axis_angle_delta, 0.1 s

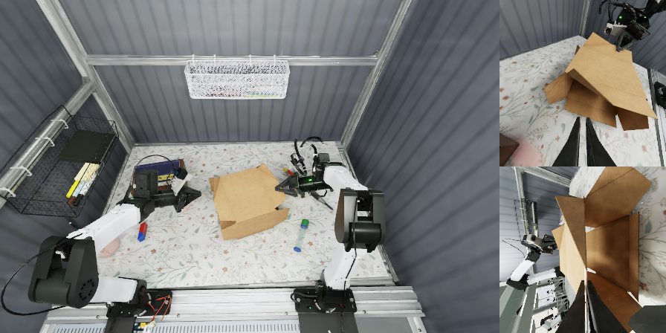R 351 -169 158, 10 91 -41, 13 -42 -90, 3. L 331 135 163, 40 -81 -43, -83 -52 21, 6. Camera -128 -49 877, 64 -1 -77, -2 -100 0

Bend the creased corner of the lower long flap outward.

right position: 0.3 -0.4 -0.7; rotation: -0.93 -0.20 -0.30 1.5; gripper: 0.0
left position: 0.8 1.0 -0.6; rotation: 0.48 -0.61 -0.63 15.0; gripper: 0.0
